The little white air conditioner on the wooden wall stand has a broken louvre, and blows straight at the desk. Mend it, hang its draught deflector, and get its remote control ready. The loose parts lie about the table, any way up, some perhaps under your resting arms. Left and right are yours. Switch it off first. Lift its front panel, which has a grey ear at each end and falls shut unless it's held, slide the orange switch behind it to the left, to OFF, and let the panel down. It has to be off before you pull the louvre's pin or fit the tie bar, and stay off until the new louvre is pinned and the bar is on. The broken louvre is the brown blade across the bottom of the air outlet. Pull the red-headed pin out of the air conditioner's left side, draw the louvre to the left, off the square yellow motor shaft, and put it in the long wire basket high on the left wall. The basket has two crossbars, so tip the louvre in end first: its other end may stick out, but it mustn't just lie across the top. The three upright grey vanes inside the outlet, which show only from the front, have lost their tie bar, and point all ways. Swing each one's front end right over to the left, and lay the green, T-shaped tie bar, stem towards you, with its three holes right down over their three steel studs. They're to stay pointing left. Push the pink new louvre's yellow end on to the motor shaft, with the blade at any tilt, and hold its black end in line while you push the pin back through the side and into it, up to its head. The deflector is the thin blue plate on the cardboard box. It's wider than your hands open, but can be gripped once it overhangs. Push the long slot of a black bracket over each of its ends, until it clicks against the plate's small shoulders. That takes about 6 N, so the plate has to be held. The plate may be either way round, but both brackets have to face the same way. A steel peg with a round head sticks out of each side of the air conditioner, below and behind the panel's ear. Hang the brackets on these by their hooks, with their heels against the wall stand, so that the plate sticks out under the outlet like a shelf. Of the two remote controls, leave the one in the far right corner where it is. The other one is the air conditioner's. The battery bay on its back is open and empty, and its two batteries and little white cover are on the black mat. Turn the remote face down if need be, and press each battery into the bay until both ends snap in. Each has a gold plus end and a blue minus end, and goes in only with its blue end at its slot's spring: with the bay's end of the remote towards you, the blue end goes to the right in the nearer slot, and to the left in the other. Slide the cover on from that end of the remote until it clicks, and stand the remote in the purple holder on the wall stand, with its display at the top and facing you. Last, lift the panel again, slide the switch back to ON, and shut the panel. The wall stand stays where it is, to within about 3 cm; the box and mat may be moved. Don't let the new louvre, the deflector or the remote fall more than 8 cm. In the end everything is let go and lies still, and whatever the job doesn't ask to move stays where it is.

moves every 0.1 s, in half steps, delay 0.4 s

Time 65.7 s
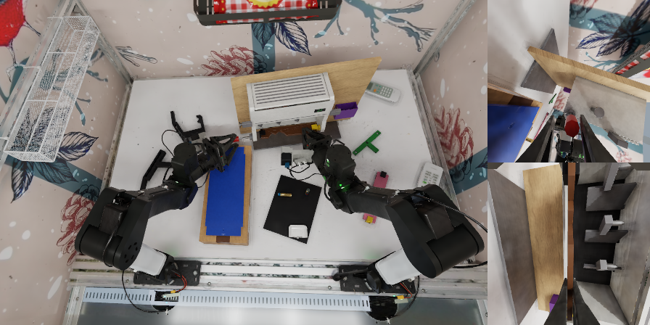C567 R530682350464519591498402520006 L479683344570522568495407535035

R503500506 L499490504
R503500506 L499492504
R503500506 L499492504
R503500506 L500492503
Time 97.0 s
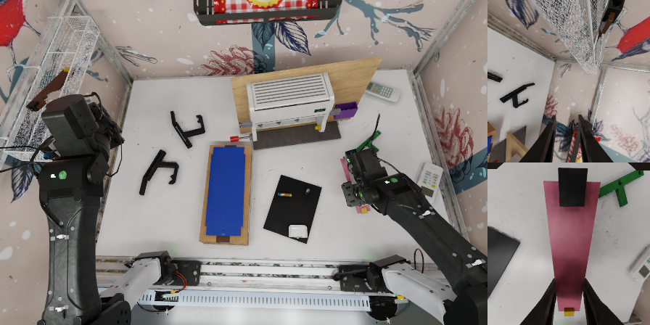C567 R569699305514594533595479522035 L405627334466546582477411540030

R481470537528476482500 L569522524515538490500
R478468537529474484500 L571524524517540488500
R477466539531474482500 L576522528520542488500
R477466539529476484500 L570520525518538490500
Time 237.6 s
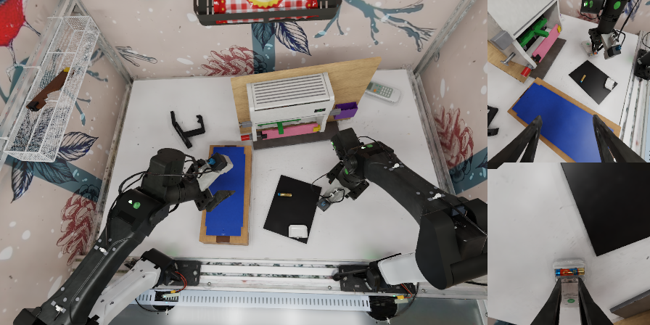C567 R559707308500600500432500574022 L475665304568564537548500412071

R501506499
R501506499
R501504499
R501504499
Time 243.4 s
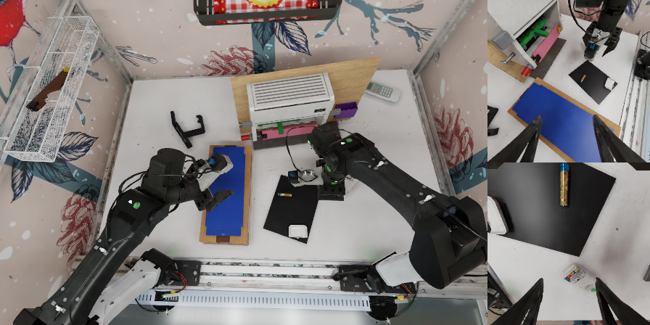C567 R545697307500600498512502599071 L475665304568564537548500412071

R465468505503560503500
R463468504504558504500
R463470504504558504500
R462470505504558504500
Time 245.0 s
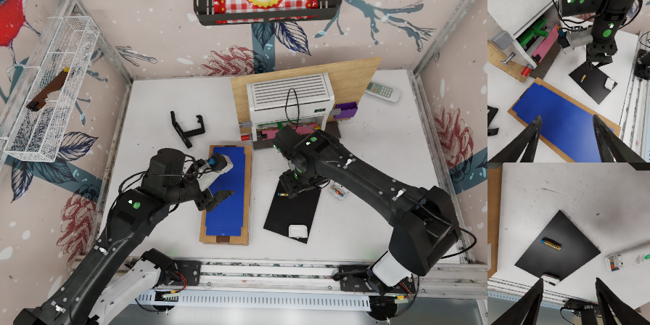C567 R526692306502600499595499530071 L475665304568564537548500412071

R465482505504550504500
R468494505504544504500
R476510505504530504500
R479514508506520506500
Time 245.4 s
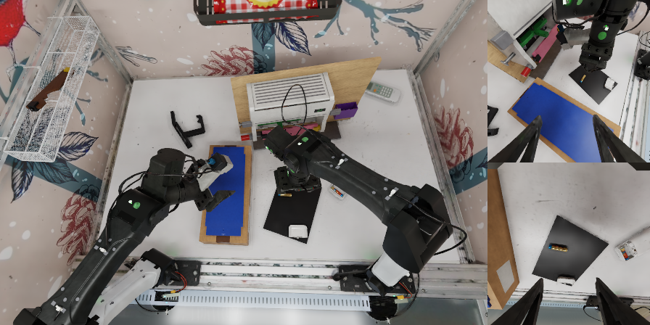C567 R522691306502600499600498507071 L475665304568564537548500412071

R482514508507510507500
R486516506506506506500
R485512507506502506500
R485510507506500506500
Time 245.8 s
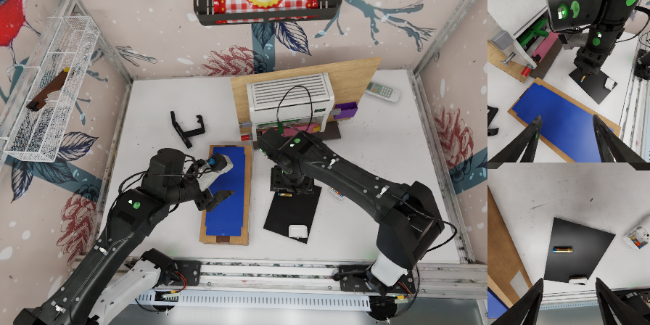C567 R519694306502600498599498489071 L475665304568564537548500412071

R486506509506498506500
R487506507506498506500
R487506507504498504500
R487506507504498504500
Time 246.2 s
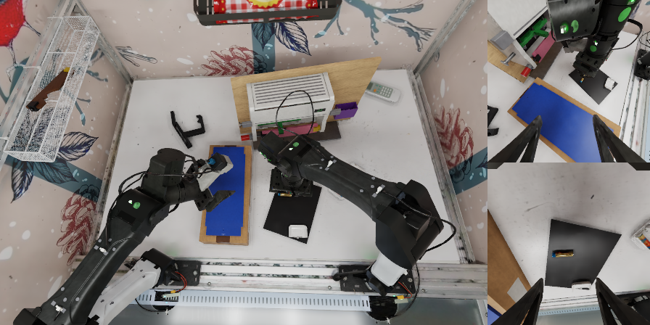C567 R519698305502600498599498485071 L475665304568564537548500412071

R487500507504498504500
R489494506504496504500
R490490507504498504500
R490490507504498504500
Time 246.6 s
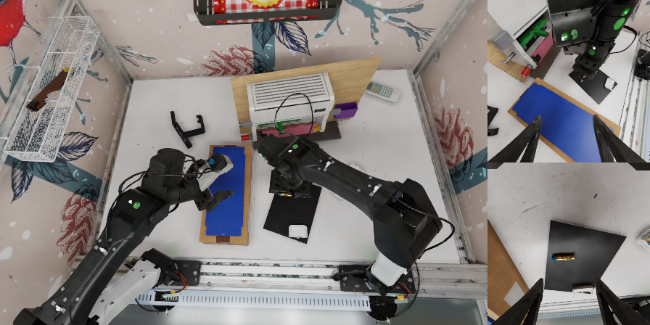C567 R519700306502600498599498485071 L475665304568564537548500412071

R490490507504496504500
R490490507504496504500
R492490506504498504500
R492490506504498504500
R492490506504498504500
R492490506504498504500
R492490506504496504500
R492490506504496504500
R492488506504498504500
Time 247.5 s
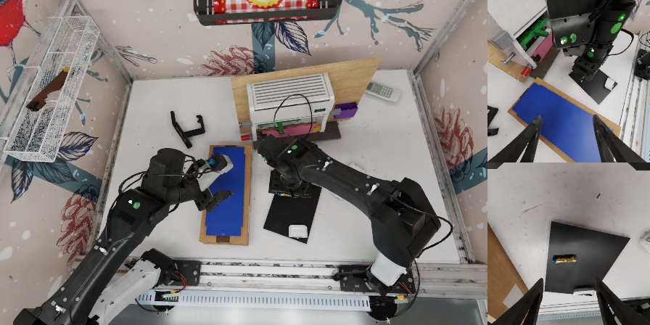C567 R519701306501600498599499485071 L475665304568564537548500412071

R487506507506494503500
R483524506506490503500
R483524506506490503500
R482524508507490504500
R480518512509490505500
R480510512509490505500
R483512509506492506500
R485512507504494504500
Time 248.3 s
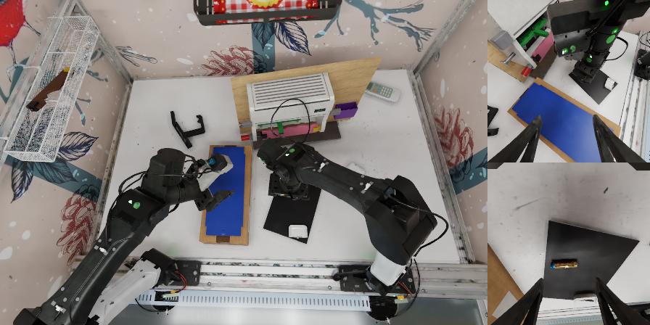C567 R518706305502600498599498487071 L475665304568564537548500412071

R487510505504496504500
R489508506504496504500
R489508506504498504500
R490508507
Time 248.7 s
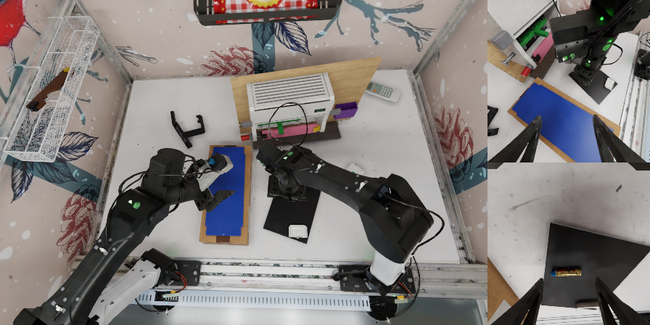C567 R518710305501600498599499488071 L475665304568564537548500412071

R490506507
R489500509504496504500
R490496507504496504500
R490496507503496503500
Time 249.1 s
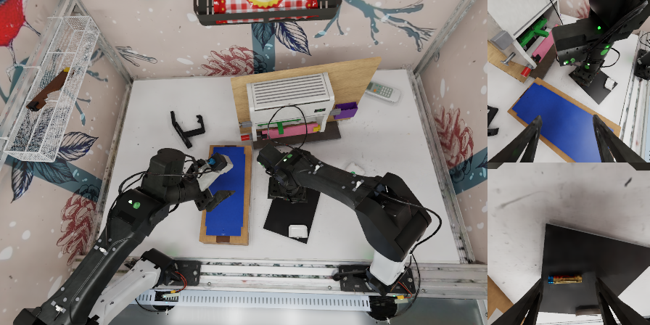C567 R518713305501600498599499488071 L475665304568564537548500412071

R490498507503496503500
R490496507503496503500
R489496509504496504500
R489498509504496504500
R488496510504496504500
R489496509504496504500
R489498509504496504500
R489496509504496504500
R490496507504496504500
R490496507503496503500
R490496507503496503500
R490498507503496503500
R489498509504496504500
R489498509504496504500
R489496509504496504500
R489498509504496504500
R490498507504496504500
R490496507504496504500
R490498507503496503500
R490498507503496503500
R490496507503496503500
R488496510506494503500
R483496515507492504500
R483494515507492504500
R485496513507492504500
R486496512507494504500
R488496510506496503500
R490496507506496503500
R492496506503496503500
R492498506
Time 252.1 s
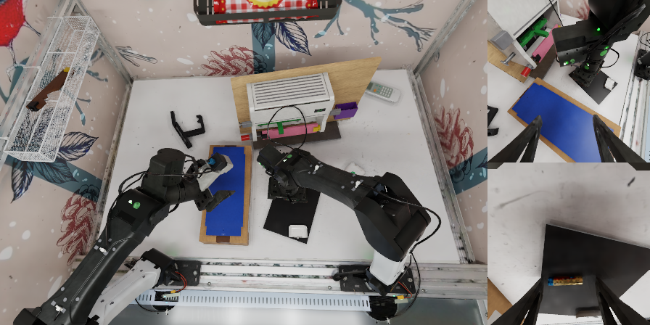C567 R518713305501600498599499488071 L475665304568564537548500412071

R490496507
R490498507
R490496507
R490496507
R490496507
R490496507
R490496507
R490496507
R492496506
R493496504
R493496504
R493496504
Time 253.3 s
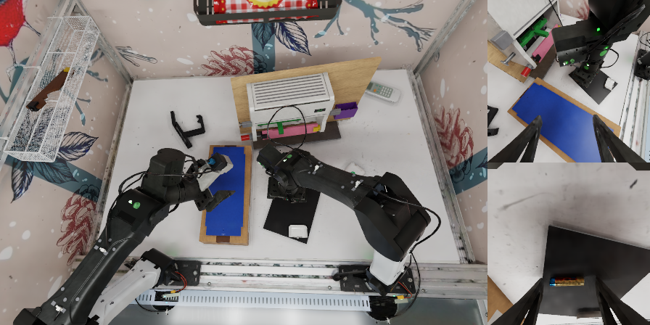C567 R517713305500600499599500489071 L475665304568564537548500412071

R493496504
R493496504
R493496504
R493496504
R493496504
R493496504
R494496506
R496496504
R496496504
R496496504
R496496504
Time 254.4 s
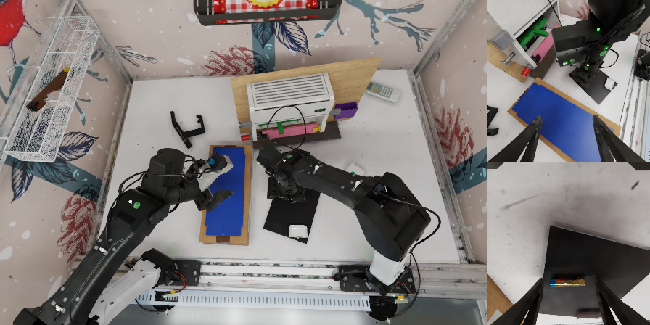C567 R517713305500600499599500489071 L475665304568564537548500412071

R497496503
R496496504
R497496503
R497496503
R497496503
R497496503
R497496503
R497496503501502501495
R499496504501502501495
R500498503501502501494
R500498503500502500494
R501498501500502500494
R501498501500502500494
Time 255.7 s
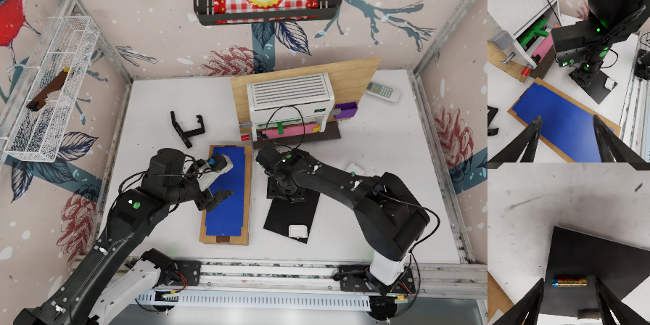C567 R517713306499600500600501490066 L475665304568564537548500412071

R503498500500502500494
R503498500500502500494
R501498499500502500494
R501498499500502500494
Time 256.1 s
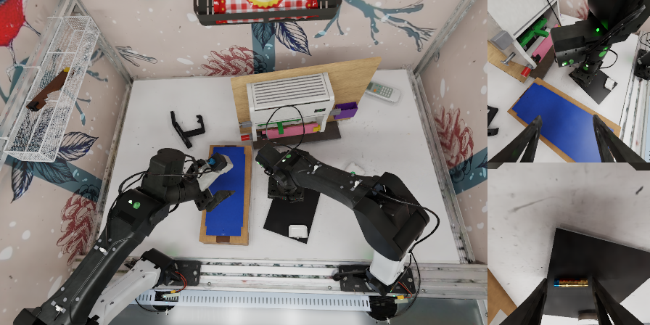C567 R516713306499600500600501490058 L475665304568564537548500412071

R503498500500502500494
R504498498500502500494
R504498498499502499494
R504498498499502499494
